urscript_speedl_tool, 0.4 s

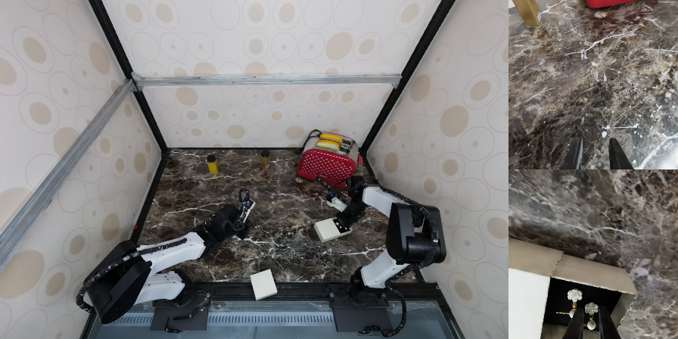R 379 834 399, 0 100 1, 84 0 55, 16. L -24 767 391, 53 58 62, 76 0 -65, 25. Camera 870, 0 76 64, 100 0 0

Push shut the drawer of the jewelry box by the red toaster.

speedl(in_tool([-0.030, -0.020, -0.085, 0.14, -0.16, 0.16]), a=5) # right
rq_move(212) # right
speedl(in_tool([0.084, 0.210, 0.142, -0.41, -0.01, 0.29]), a=5) # left
rq_move(189) # left
